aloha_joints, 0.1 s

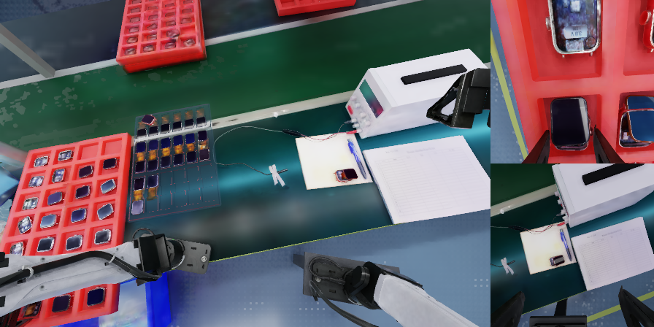R joints -13 77 100 -85 -5 -11, 272 -277 297, 47 -1 -88, -1 -100 1, 92. L joints 120 104 67 -44 4 17, -170 539 23, -3 16 -99, 97 24 0, 41. Camera 57 3 547, 37 12 -92, 15 -99 -7
[2.103, 1.814, 1.163, -0.771, 0.061, 0.288, 0.44, -0.228, 1.350, 1.741, -1.492, -0.091, -0.193, 1.00]

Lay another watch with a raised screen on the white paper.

[2.099, 1.825, 1.165, -0.771, 0.060, 0.288, 0.44, -0.228, 1.350, 1.741, -1.492, -0.091, -0.193, 1.00]
